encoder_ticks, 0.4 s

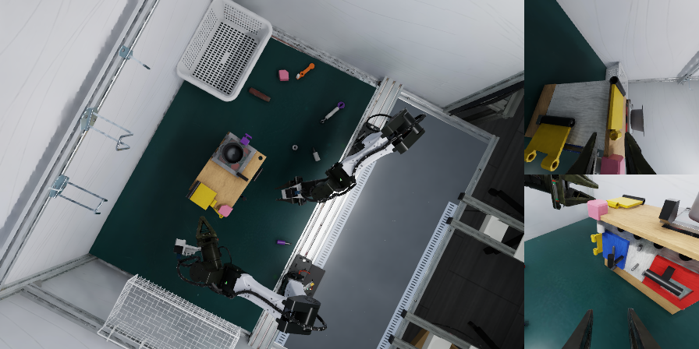R joints 68 80 35 21 28 11, 223 29 156, 75 56 -35, 60 -80 1, 36. L joints 8 87 51 10 51 -61, 413 231 216, 67 -70 -26, 3 -32 95, 29. Camera 286 43 1378, 2 -4 -100, -89 -46 0
2817,2958,2442,2287,2370,2175,36,2139,3033,2633,2157,2634,1358,29

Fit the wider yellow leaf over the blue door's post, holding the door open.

2817,2958,2442,2287,2370,2175,36,2150,3112,2519,2601,2707,1081,28
